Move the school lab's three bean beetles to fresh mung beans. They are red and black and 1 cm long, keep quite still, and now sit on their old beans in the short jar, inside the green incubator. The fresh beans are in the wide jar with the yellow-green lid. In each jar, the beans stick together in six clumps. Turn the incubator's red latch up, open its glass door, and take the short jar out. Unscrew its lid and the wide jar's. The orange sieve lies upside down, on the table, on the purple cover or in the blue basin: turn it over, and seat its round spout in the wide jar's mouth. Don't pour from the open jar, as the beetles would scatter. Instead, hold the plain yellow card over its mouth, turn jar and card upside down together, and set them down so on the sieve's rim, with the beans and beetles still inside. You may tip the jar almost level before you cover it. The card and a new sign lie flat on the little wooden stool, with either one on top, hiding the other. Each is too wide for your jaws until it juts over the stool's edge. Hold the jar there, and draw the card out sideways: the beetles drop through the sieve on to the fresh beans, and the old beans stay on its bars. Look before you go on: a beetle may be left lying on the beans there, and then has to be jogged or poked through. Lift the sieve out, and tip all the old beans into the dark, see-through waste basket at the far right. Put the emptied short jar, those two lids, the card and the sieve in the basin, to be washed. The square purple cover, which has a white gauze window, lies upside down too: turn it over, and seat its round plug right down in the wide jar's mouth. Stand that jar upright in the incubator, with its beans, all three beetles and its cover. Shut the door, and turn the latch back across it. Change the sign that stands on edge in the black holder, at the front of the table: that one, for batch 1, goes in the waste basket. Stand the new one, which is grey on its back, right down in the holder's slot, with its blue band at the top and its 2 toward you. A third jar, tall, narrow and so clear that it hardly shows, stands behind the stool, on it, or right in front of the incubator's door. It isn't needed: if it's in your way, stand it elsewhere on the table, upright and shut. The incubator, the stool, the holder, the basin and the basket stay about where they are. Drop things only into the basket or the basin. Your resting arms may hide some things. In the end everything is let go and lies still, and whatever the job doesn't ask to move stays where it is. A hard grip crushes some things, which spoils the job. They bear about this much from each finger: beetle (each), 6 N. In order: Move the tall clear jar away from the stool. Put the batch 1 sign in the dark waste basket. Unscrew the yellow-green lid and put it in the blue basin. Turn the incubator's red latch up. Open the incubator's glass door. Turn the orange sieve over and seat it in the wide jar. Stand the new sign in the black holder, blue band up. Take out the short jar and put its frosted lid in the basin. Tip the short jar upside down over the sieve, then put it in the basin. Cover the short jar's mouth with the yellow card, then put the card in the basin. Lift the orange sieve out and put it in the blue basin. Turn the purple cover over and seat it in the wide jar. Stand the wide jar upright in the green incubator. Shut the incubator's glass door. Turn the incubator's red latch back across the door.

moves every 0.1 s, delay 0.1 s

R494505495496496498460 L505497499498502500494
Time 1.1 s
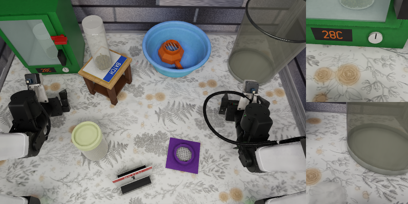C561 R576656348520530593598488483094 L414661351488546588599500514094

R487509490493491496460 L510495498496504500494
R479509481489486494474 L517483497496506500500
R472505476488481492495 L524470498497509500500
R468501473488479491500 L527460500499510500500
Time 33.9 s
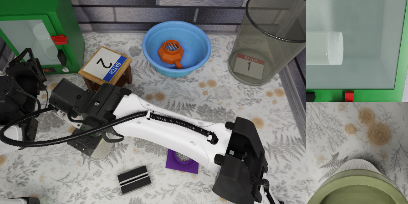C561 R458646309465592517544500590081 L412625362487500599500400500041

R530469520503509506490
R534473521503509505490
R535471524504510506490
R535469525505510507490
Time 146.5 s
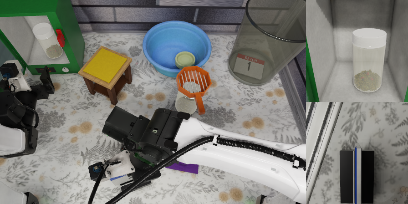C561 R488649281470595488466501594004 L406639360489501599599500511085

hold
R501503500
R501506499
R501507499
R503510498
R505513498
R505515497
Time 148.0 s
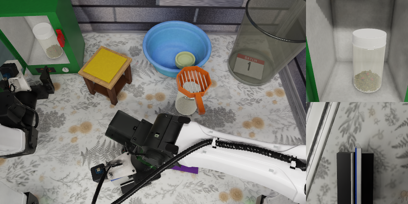C561 R487652281468594489466499594004 L406639360489500599599500511085

hold
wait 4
R502500499 L502494506504502500496
R503498499 L503489512507505500500
R504496498499500498498 L504486526510508500500
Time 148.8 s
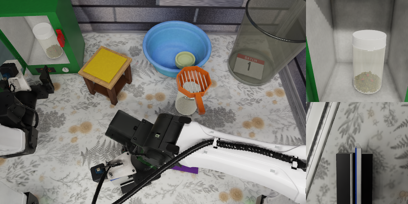C561 R487652281467594489466499594004 L406637360489498599599500511084

R505494497499500497498 L505491537511510499500
R504494498 L505500530506509499500
R505496497499500497498 L503502531506509499500
R506497497499500497498 L502501533506509499500
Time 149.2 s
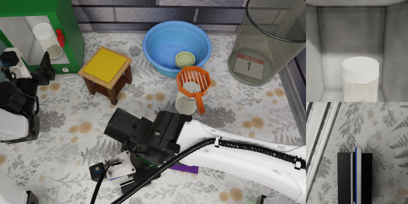C561 R487650281468594489466499594004 L407632370497486599600500503082

R506498497499500497498 L500503532505507499500
R504498498 L499511534501506499500
R503498498 L500516534499505499500
R503499499 L499518529497504498500
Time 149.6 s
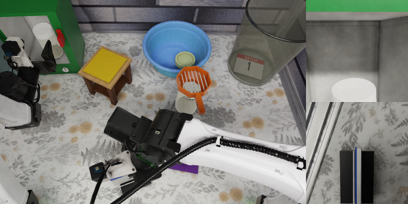C561 R488648281469594488466500594004 L408628381503477597600501497082

R503500499 L500523527494502498500
R503501499 L501526524492501498500
R502501499 L500526525493500498500
R502501499 L500527524492500498500
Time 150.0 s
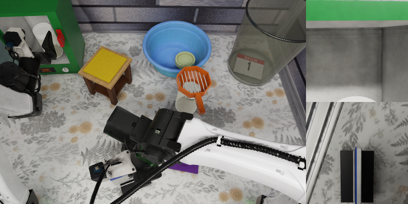C561 R488648281469594488466501594004 L408626389505474596600501495082

R502501499 L500529520492500498500
L498527518492499498500
L497526516492499498500
L497527515492499498500
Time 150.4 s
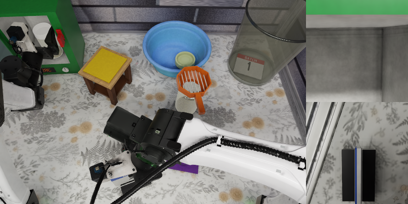C561 R488648280470595488466501594004 L408627394506474596600501494082

L497527512492499498500
R500502501 L497526512493499499500
R500503501 L496525512494499499500
R500503501 L496524512494499500500
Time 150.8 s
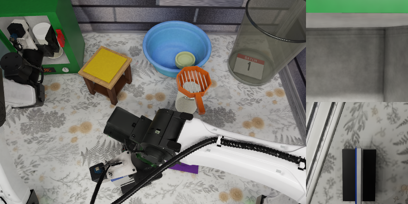C561 R488648280470595488466501594004 L408626396506474596600501494082

R500503501 L496525509494499500500
R500503501 L497525507493499499500
R500503501 L497526506493499499500
R500503501 L497526506493499499500
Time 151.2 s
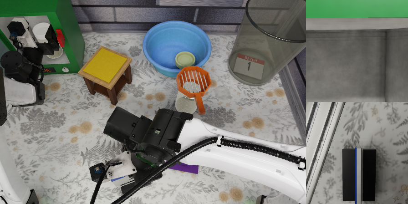C561 R488648280470595488466501594004 L408626397506473596600501494082

R500503501 L497526506493499499500
R500503501 L497526506493499499500
R500503501 L497523505494499499500
R501503500 L498515503496499500500
R501503500 L499505501
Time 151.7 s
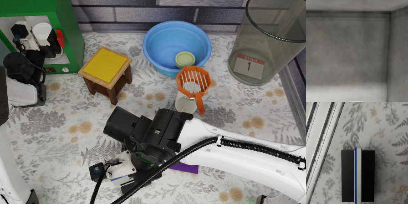C561 R488648281469594488466501594004 L408632398505478598600500495082

R502503500
R501502500 L500497500
R501502500 L500497500
L500497500
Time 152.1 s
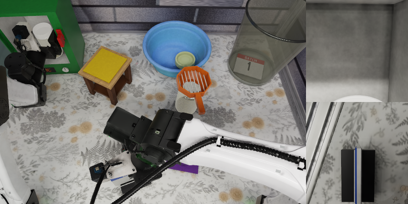C561 R488648281470595488466501594004 L407633399505479598600500495082

L500498499
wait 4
R501503499
R501506499
R500506499
R498505500
R497505500
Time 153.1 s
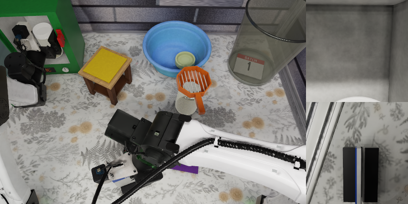C561 R489651280471595487466502594004 L407633399505479598600500495082

R497507500
R498509500
R497507500
R498508500
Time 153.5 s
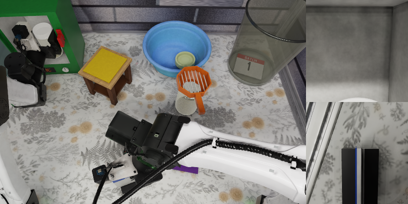C561 R489652280470595488466502594004 L407632398505479598600500495082

R500500500
R500500500
R500498499
R500497499
